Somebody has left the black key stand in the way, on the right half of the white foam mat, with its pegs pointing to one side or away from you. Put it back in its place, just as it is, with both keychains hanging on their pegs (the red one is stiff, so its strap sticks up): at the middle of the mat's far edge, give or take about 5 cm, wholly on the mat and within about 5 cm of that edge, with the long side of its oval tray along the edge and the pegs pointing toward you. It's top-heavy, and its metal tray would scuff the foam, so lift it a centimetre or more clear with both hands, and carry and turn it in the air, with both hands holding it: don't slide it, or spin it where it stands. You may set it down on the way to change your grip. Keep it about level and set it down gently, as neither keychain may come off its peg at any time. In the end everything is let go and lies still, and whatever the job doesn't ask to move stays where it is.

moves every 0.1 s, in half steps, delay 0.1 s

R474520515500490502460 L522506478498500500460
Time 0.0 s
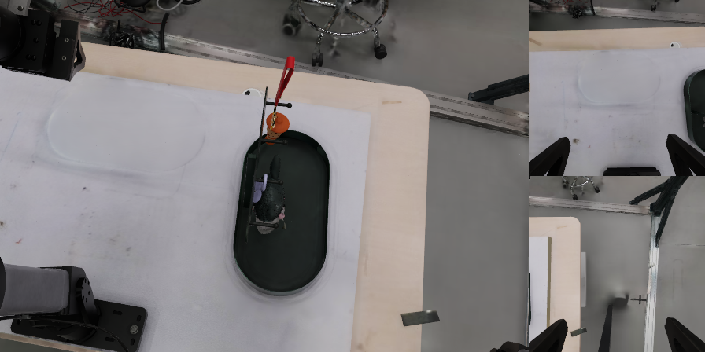C564 R610631324511587548598498482092 L434633353508589544598500483092

R449540529500480502460 L545514456498500502460
R415564547502470504473 L570522429496498502473
R397566560508464505493 L578518410500494502493
R390562569514464503500 L577514401502490500500
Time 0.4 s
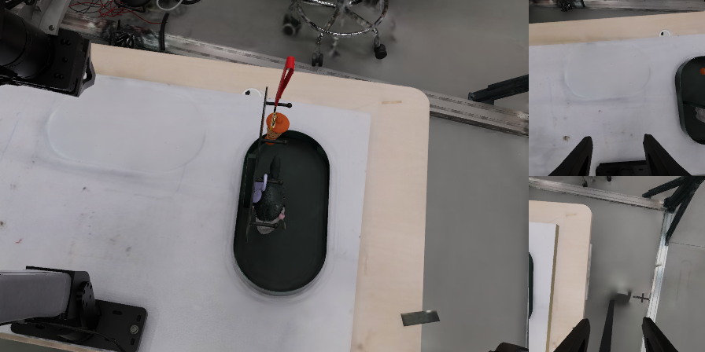C564 R601642328503590543600500495049 L444637347510591540597499477048

R390556575520466504500 L571520399500488500500
R387556579521466506500 L565528402498484500500
R387562581521466508500 L561532402498482500500
R387568585519466510500 L556534405500482500500
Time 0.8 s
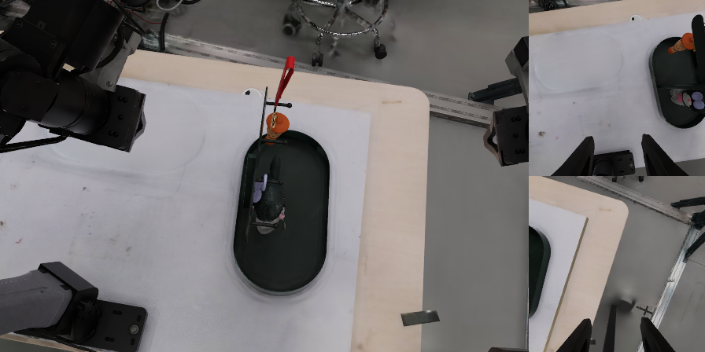C564 R583655336492589544599500517047 L462641330514591539595498470046

R380574586517466510500 L552532409502480498500
R376574586519464512500 L547532412504478496500
R372572585521464512500 L547530416506476497500
R373572583523464512500 L551532419508476499500
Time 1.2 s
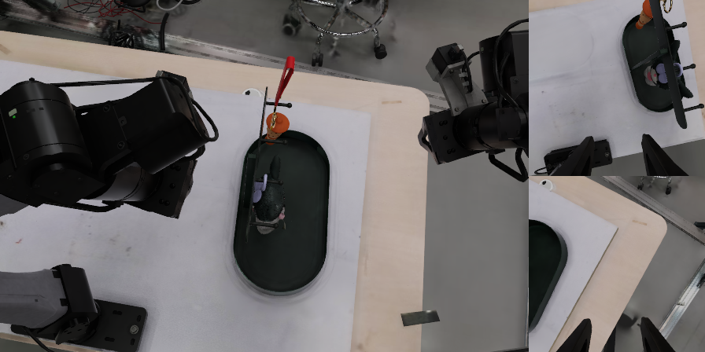C564 R565670346482588544593502536047 L476646313518591537594495466046

R369572583523462512500 L554536423512474501500
R371570579525460513500 L554540429516474504500
R373566577525460513500 L553540435518472504500
R386554566525464513500 L547534453520472502500
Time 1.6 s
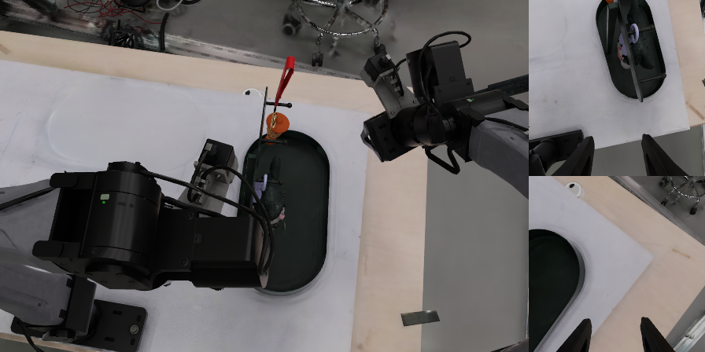C564 R547685356471585544586502552047 L489653296516591538594497467046

R399542558523468512500 L544526464520476500500
R429510545521478510500 L527504489517480496500
R452486535519484510500 L514486503513486491500
R469472529517490510500 L501478514511490493500
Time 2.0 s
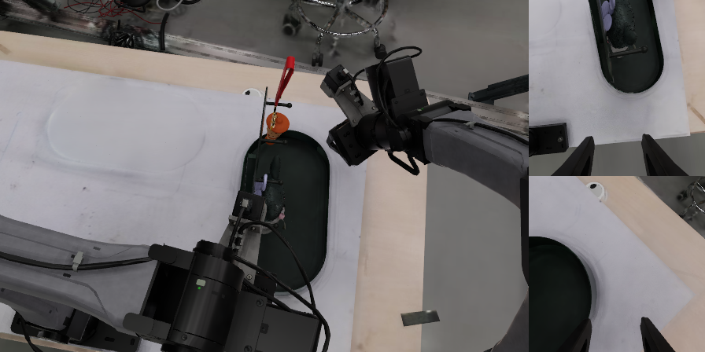C564 R536696361464583544579501562047 L496660288510589544597502474046

R475472526513492509500 L496478516511494495500
R478476520509492507500 L497480514510496497500
R478478516507492507500 L497480514510498499500
R482482514508494505500 L495484512508500501500
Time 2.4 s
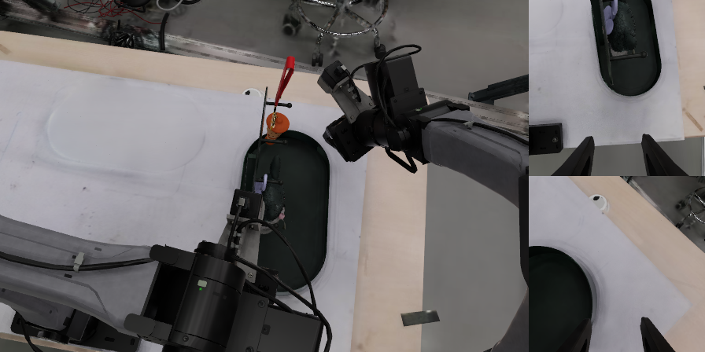C564 R534694363462580546577500563047 L497659288511588545598499478046

R487492507504496504500 L489490509506500503500
R492500501 L487496507506500505500
R496504500 L487498505
L492500501
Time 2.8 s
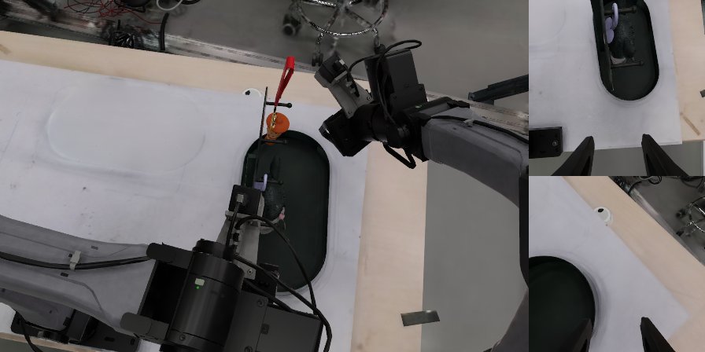C564 R532692364459578547576501565047 L496658289511587548598499478046

L496500502
hold
hold
hold
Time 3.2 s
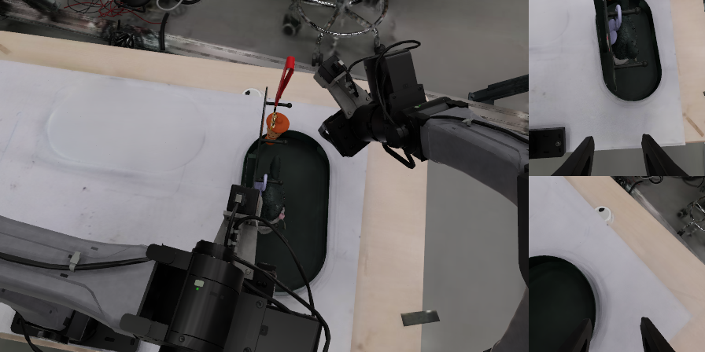C564 R532693364459578547576501565047 L496658290510587549598501478046

R485510490 L501506514500496500500
R468520483 L503512528500490500500
R462538482 L505520545500486500500
R470558483 L508530557500482500500
R491572491496508498500 L512536556500488500500
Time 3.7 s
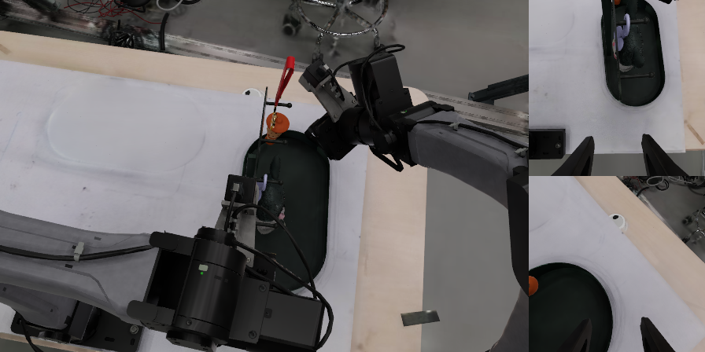C564 R525693363455576547573501569047 L495658294507587550599501484046

R504578496494512495500 L517538552
R512566499496512496500 L520534542
R512554501498510498500 L520530536
R512538497498510498500 L520520522500506496500
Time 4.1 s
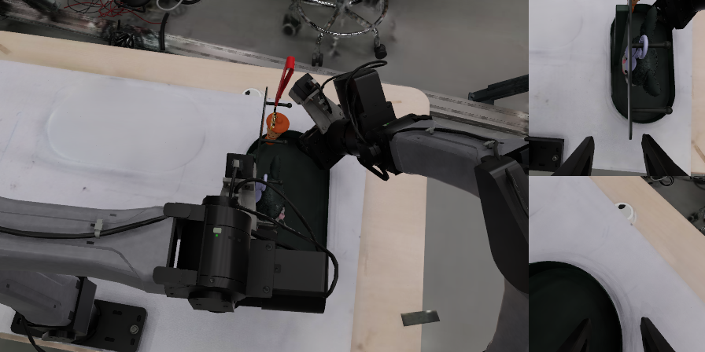C564 R522702363456577546573501569047 L495662302503587550600502490046

R515528495498510498500 L517516512500506496500
R517524492496510496500 L514512505500504496500
R517524488494510495500 L512510505
R518524486494510495500 L510510505
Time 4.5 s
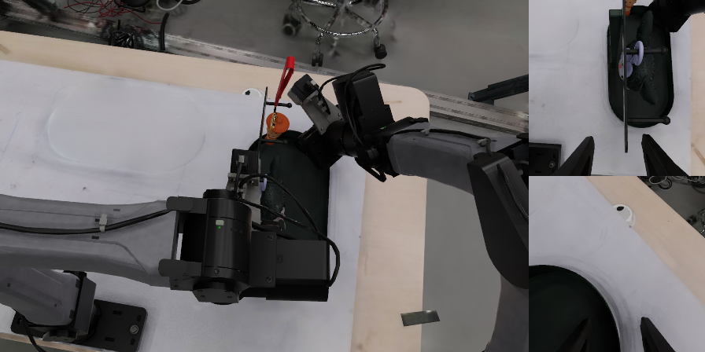C564 R522703364455576548573500568047 L496663303504587550599502489046

R518526486492510495500 L510510505
R515520488494508495500 L508508505
R511510495496506498500 L506506505
R506506497 L504502502
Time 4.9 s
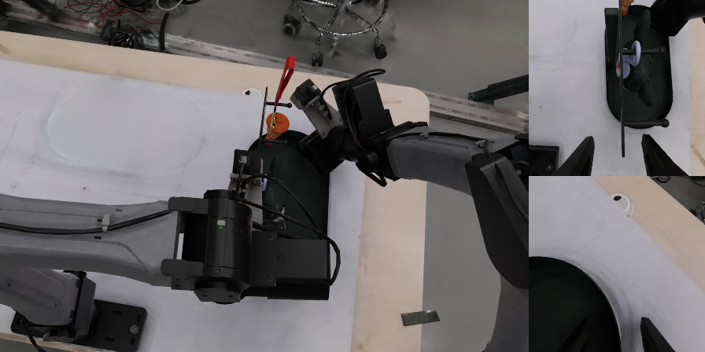C564 R523705363457577547575501566047 L497664304505586550599501488046

R504504498
R502502498
hold
hold
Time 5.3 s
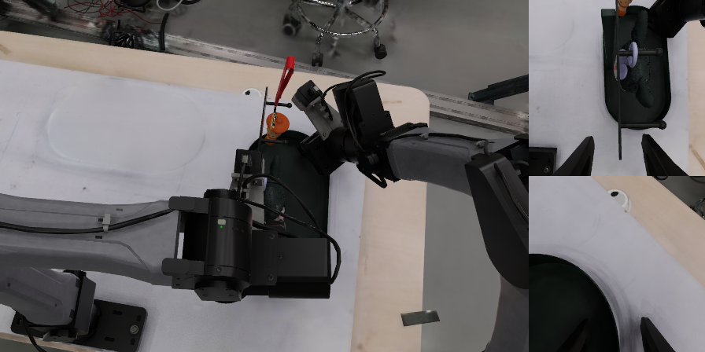C564 R524706363458578547576501565047 L498664304506586550599500488046

hold
R500500498500498500460 L498500500500500500460
R500500498500498500460 L498500500500500500460
R500500498500498500474 L498500500500500500474
R502500500500498498493 L496500500500500502495
